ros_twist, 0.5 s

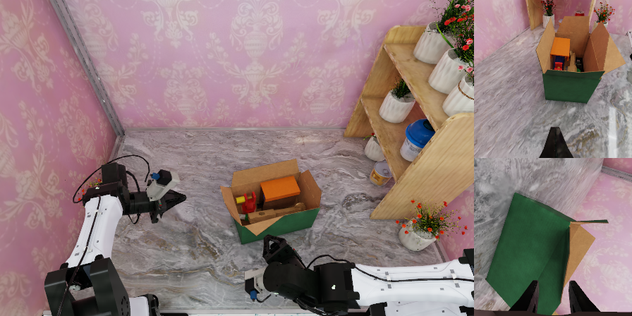R 170 -20 173, 81 32 -49, 28 53 80, 32. L 288 225 204, 35 -84 -41, -92 -38 1, 0. Camera -117 69 891, 62 0 -78, 0 -100 0

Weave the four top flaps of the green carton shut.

right_twist: {linear: {x: 0.001, y: 0.002, z: -0.003}, angular: {x: 0.01, y: -0.01, z: 0.01}}
right_gripper: {position: 0.033}
left_twist: {linear: {x: 0.000, y: 0.000, z: 0.000}, angular: {x: 0.00, y: 0.00, z: 0.00}}
left_gripper: {position: 0.000}
